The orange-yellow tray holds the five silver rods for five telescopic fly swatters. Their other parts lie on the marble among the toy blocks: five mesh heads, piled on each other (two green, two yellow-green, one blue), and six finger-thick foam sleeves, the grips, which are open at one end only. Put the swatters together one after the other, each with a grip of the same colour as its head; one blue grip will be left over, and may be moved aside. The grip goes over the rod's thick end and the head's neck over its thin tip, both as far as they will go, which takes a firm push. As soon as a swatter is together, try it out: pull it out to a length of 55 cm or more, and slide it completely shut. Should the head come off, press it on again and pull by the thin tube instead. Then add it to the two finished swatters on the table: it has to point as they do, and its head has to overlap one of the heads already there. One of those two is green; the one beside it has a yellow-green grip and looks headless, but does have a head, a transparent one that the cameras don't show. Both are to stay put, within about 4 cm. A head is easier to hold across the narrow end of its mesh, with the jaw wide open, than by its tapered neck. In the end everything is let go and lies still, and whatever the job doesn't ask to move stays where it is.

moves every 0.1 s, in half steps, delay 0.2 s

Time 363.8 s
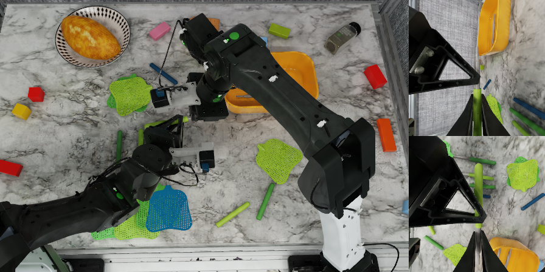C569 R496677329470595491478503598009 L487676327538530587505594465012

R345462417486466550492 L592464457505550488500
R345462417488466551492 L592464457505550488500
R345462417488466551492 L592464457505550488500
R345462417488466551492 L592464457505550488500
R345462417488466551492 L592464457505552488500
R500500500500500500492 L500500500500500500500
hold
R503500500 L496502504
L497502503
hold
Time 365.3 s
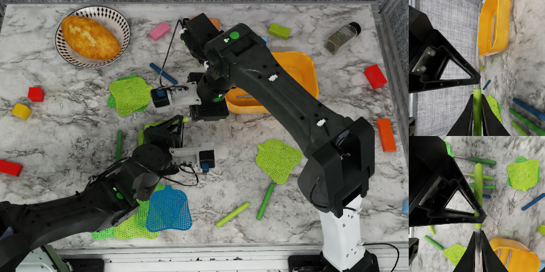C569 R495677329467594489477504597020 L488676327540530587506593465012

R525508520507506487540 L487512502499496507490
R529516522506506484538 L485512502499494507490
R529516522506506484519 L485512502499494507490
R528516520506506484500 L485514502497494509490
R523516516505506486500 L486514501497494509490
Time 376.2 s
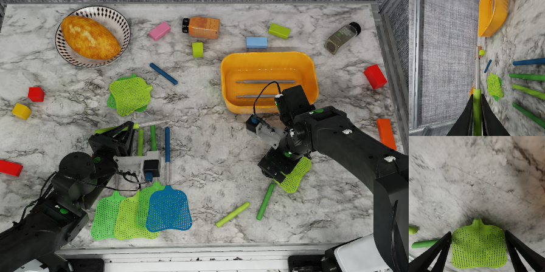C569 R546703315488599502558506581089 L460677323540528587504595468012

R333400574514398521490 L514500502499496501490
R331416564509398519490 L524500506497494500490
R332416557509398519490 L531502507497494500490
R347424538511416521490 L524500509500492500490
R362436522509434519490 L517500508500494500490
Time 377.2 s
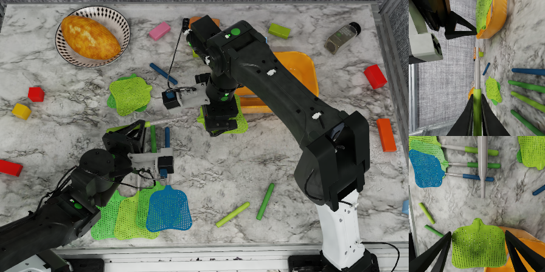C569 R505682331485598488481509598089 L466678324537531588504594465012

R450470522515492522490 L503492500
R449470523515492522490 L503492500
R449470523515492522490 L501492501
R454474523515494519490 L501494501
R467486518510496515490 L501494501
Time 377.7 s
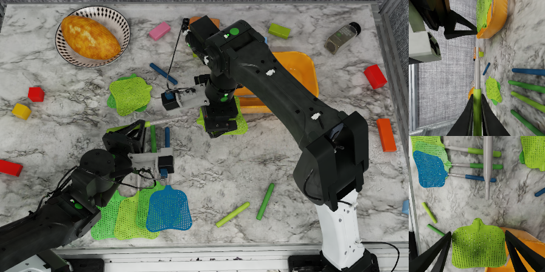C569 R503680331483598489480508598089 L467678324537531588504594466012

R481494515507498510490 L501494501
R489496512506500505490 L500496500
R495498509
R499498504
hold
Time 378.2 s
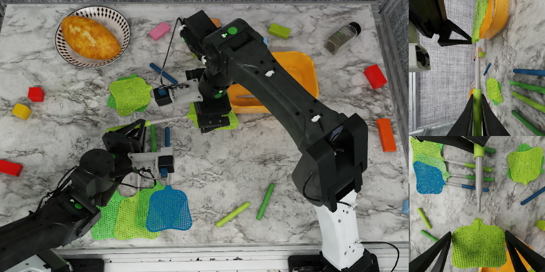C569 R499679333476597493477502597089 L467677324537530588505594466012

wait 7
L501500496
L503500494
L503502494
L501506496
L500508497
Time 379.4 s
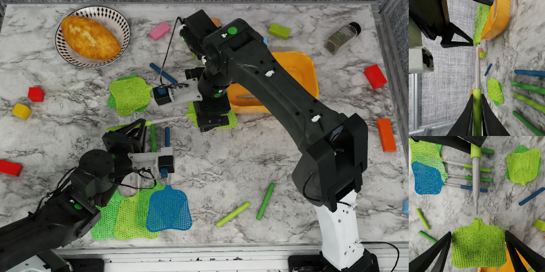C569 R499679333476597493477501597089 L467676324538528588505594467012

L500508497
L500508497
L499508499
L499508499
L499508499
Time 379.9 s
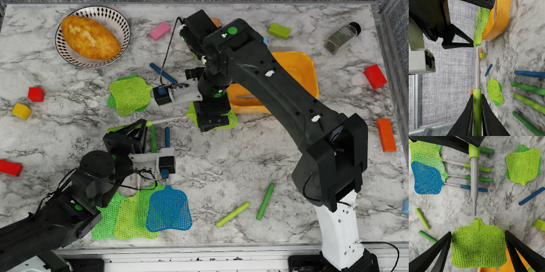C569 R499679333476597493477501597089 L467676324537528588505594467012

L499508499
L499508499
L499508499
L499506499
L499506499
L499506499
L500506500
L500504500
hold
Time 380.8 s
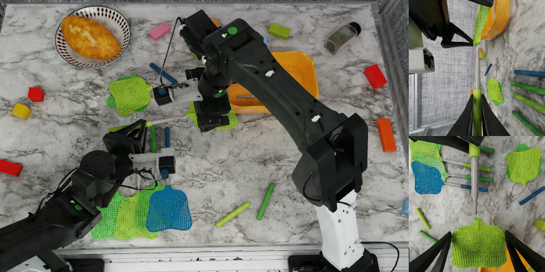C569 R499679333477597493478502597089 L467676324537529588505594467012

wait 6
L500502500
L501504499
hold
hold
L501496499
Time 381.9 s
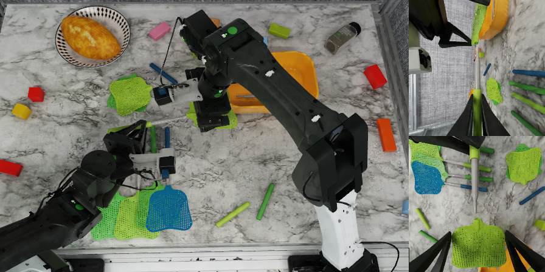C569 R499679333477597493478502597089 L467677324537530588504594466012

L501496499
L501496499
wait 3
L500496500
L501496501
L501496501
L501496501
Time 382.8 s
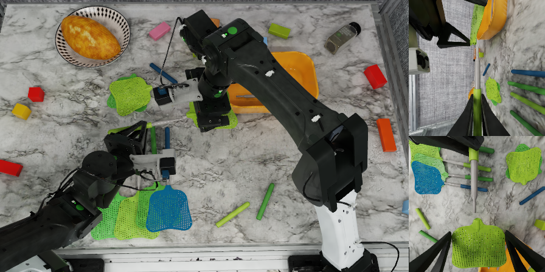C569 R499679333477597493478502597089 L467678324537530588504594466012

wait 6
R497500497
R494500495501500499490
R490500490
R487500488501496499490
R487500488
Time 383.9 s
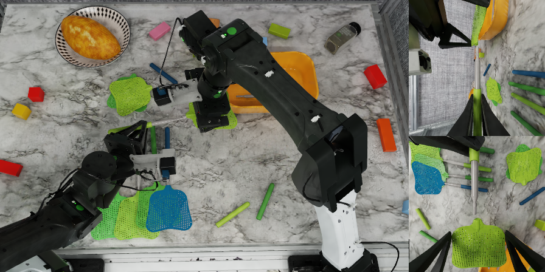C569 R498679332477597493477502597089 L468677324537529588505594467012

R488500489501496499490
R493500493
R493500493
R495498493
R494498495
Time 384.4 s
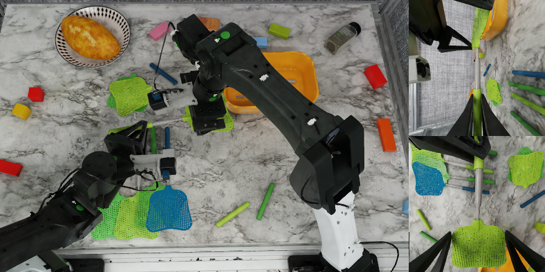C569 R497679331478597494476501597089 L468677324537529588505594467012

R495498493
R494498495
R494498495
R494498495
R494498495
R497498494
R498498496
R498498496
R498498496
R498498496
R498498496
R498498496
R498500496
R498498496
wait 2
R483496487495500509490 L515494495501508499490
R468492476492500517490 L531490490501516496490
R448486462488496525490 L549484485501524493490
R426480450484490532490 L567478478501532490490
R407474444482484537490 L580474473502538489490
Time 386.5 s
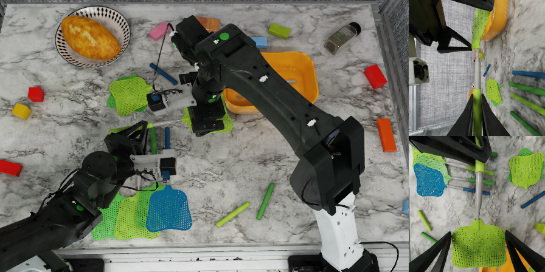C569 R497679330478597493477501597089 L468677323538530587504594466012

R390468433480480545490 L592470468502544486490
R386466435481480547490 L589468468502544486490
R380464435482480549490 L587466468504544484490
R377464435482478552490 L584464469504544484490
R376462437482478552490 L584464469505544486490
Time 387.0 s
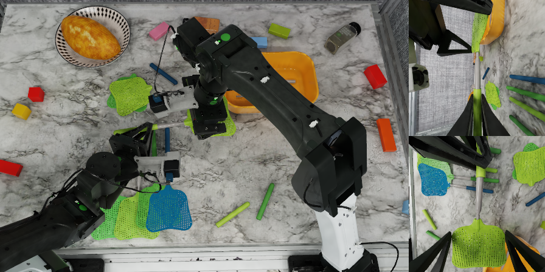C569 R498679328480598491478504598089 L471678323541530586504594465012

R377464438482478552490 L581464469505542486490
R380464441485478552490 L578464472505542486490
R405476461490482540490 L553474484504528490490
R431486483497488530490 L528482496505514494490
R459494500502494518490 L503490506504500498490
R484502518507498507490 L476496514504486501490
R484504515507498507490 L481496512503488503490
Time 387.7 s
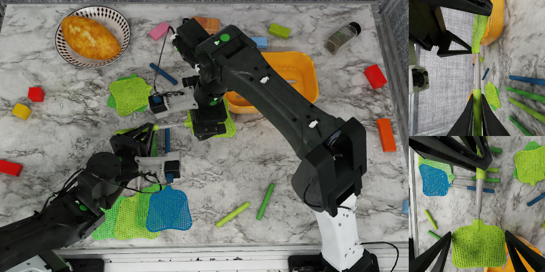C569 R498679328480598491479505598089 L471678323541530586504594465012

R485502510505498507490 L488498508501494501490
R488504508503498506490 L492498506
R490504505 L494498503
R490504505 L494498503
R492504503 L496498502
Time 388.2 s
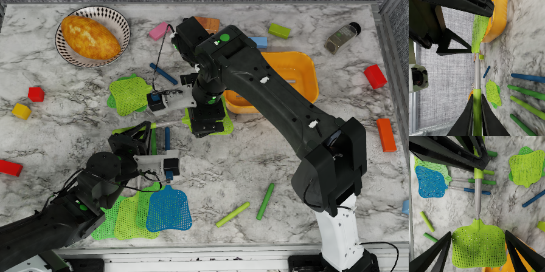C569 R496679330478597493479502598089 L470677323538529588505594466012

R493504502
R494504500
R497504500
hold
hold
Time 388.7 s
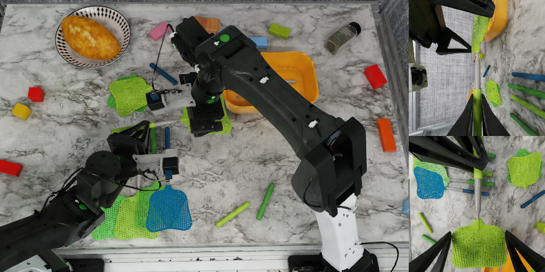C569 R496679330476597494479501598089 L469678324537530588505594466012

hold
hold
R503502506500488497490 L497498500501498501490
R507502510501476496490 L493500502
R532504519501474493490 L472502501501494501490
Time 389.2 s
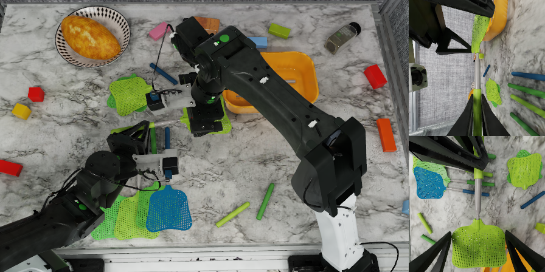C569 R495679330476597494477500597089 L469677324537530588504594466012

R558514526500476489490 L450510498499490504490
R584524524495484485490 L434520488497492506490
R610530523495490479490 L419526485495490506490
R638534527496496475490 L407528482495490506490
R654528528497500470490 L406524481495492506490
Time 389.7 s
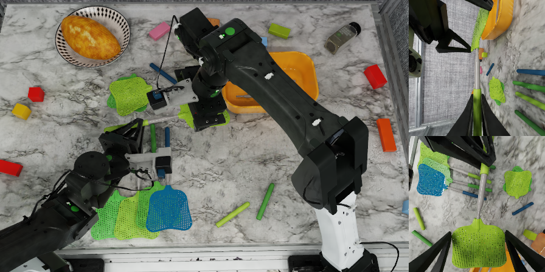C569 R495676333469595492464496593089 L463675323537527589506595469012

R660518531502502472490 L405516482496492504490
R662514531502502472490 L406516481496492502490
R667518526500502470490 L410520479493494502490
R665522525499502469490 L410526476493494502490
R662524519497502468490 L417528478492494500490
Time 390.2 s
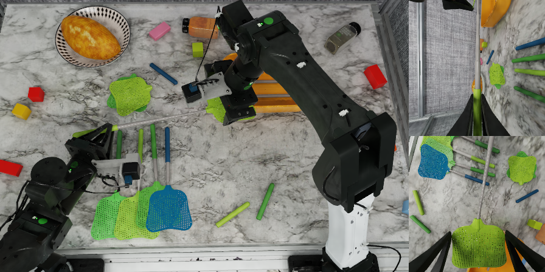C569 R513676338467594492463495593089 L446674320536526590505595470012

R658524515496502466490 L426530477490494499490
R646522510493504466490 L437528480490496499490
R638520508493504466490 L444530481489496498490
R610520499493508469490 L466530487490498496490
R589518495493510472490 L484528491490498496490
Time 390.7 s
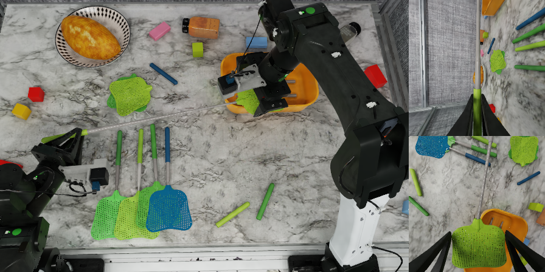C569 R528677342468594493462494592089 L432674317535526590504596471012

R557516485493524475490 L510524493493502496490
R533512482492536479490 L525522493491504495490
R533512487495534479490 L521520495491502495490
R530508500497526483490 L511520497491500495490
R523508505498516487490 L504520496493498493490
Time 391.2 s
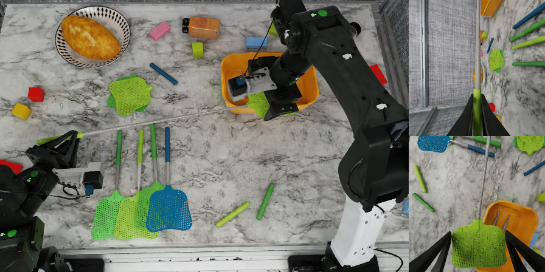C569 R533678339471595492471499596089 L432674316537526589503596471012

R523508505498512487490 L504520496493498493490
R524508503498510487490 L504520496493498493490
R524508503498510487490 L504520496493500493490
R523508502498508487490 L504520496494500495490
R520508502498506490490 L503514497496500496490
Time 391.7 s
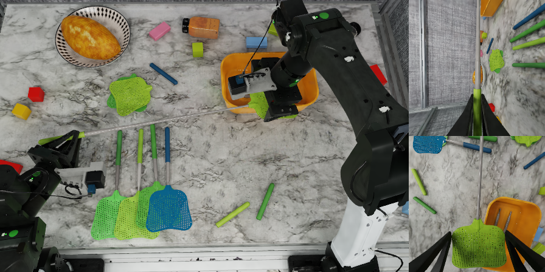C569 R534678339472596493475499597089 L433675316536527589504595470012

R520506502498504490490 L501508499
R517506502500502492490
R514506502500500494490
R511504502
R509504503
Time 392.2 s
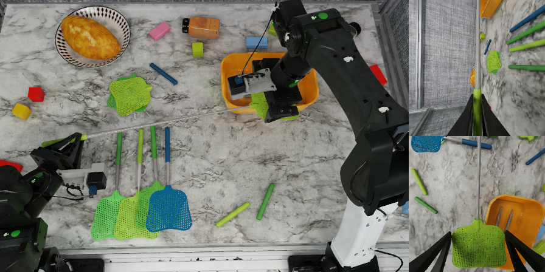C569 R534678339474596493477501597089 L433676316537528589506595468012

R509504503
R507504504
R507504504
R506504505
R506504505
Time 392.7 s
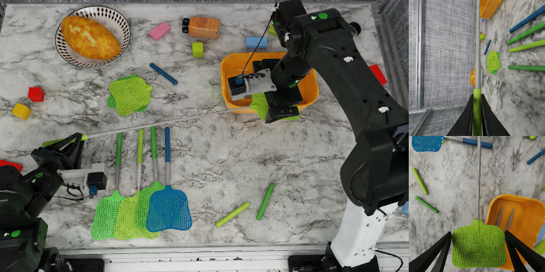C569 R535678338475596493477501597089 L433676316538528588506595468012

R506502505
R504502504
R504502504
R503502503
R502502504
R502502504
R500502503
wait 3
R483500498 L514500502
R466500493 L528498505500502500490
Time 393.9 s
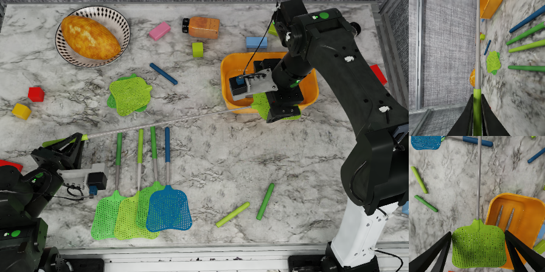C569 R535679339475597493476501597089 L433676316538528588506595468012

R441498487499500504490 L544498505499504499490
R416494482498500511490 L553498508
R380488471497496521490 L565494509500506497490
R357484463494494527490 L575488510503508497490
R350482462495494528490 L578484513504508496490
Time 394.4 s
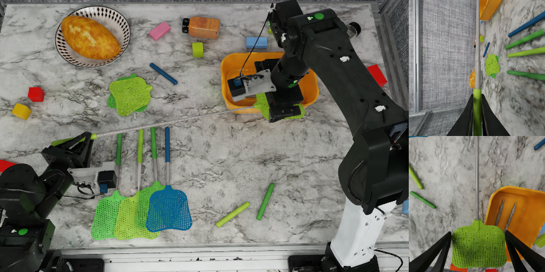C569 R535680339484599494479502598089 L440678317537530588505594466012

R350480465495496528490 L580480517506508497490
R353480464495498528490 L581474518507508498490
R352478466497498530490 L583470520508508497490
R353478464497498530490 L581474518507508498490
R354476463497498530490 L580474517507508498490
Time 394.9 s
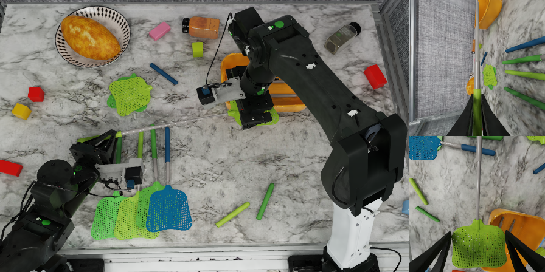C569 R519681335485599493477503597089 L454679319538531587505593464012

R360476463495498528490 L576474516507508498490
R366478463495498528490 L574476514506508497490
R374478462494496527490 L568478512506508497490
R384478460493496529490 L567478510504508496490
R394476459491494530490 L558476502505512494490
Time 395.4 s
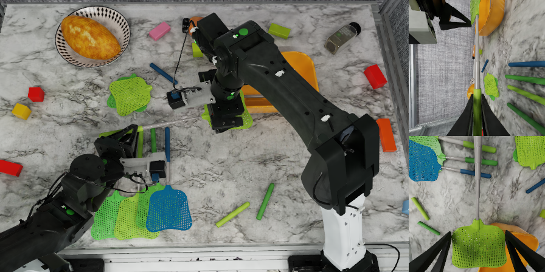C569 R505681333484599495478501597089 L464679323537531588504594465012

R403474454488492533490 L555474497504518493490
R386464438483486544490 L570466483505532488490
R365456419477482555490 L594458472505546486490
R371458424478482553490 L590460474505544486490
R386460435481484547490 L580460479505540486490
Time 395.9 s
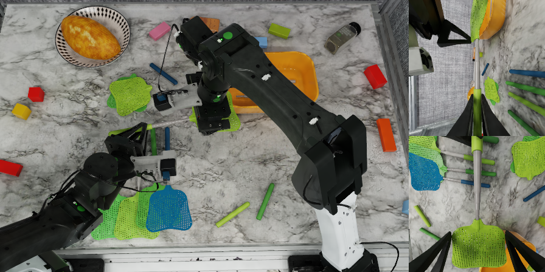C569 R499680330481598493477503597089 L469679323538531587504594465012

R432472470493492531490 L539472496505518491490
R464484494499498518490 L509480508506500497490
R476488502502500513490 L496484513506494500490
R488492510505502507490 L486488515504490501490
R485492505503500508490 L491488513504492501490
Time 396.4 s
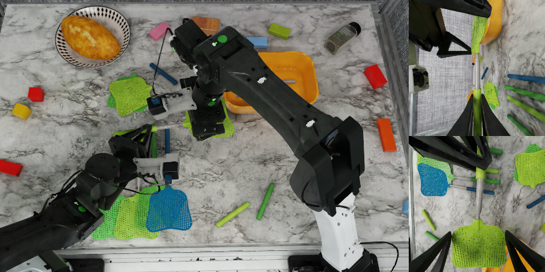C569 R496680329479597491477504597089 L470679322540531586504594465012

R483490503503500508490 L496488510504494501490
R483492501502500507490 L497490509
R484492499502500507490 L497490509
R486492498502500507490 L500490508
R487494496500500506490 L500492508
